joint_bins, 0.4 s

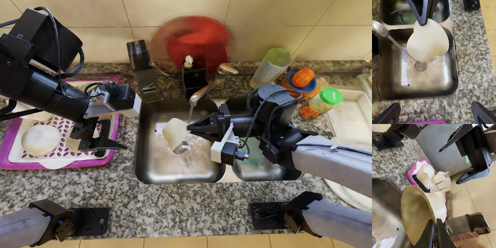R joints 26 77 27 33 -62 -74, 211 -36 329, 2 99 -14, 54 11 83, 5. L joints -25 78 77 -75 35 65, 201 117 370, -6 -59 -81, -100 7 3, 91. Camera 51 -11 710, 42 -2 -91, -3 -100 1

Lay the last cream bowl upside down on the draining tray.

145 145 148 125 125 91 0 128 128 128 128 128 128 255
